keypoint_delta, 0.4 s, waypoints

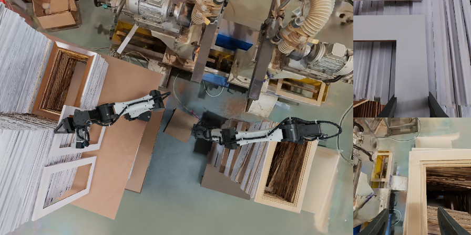R 649 986 -49, 67 74 -10, -23 8 -97, 67. L -509 945 -41, -92 13 -38, -16 -99 5, 37. Camera 1349, 3 100 2, 100 -3 0

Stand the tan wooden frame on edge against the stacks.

R520521498475527486473514495 L494509501506537497495465501
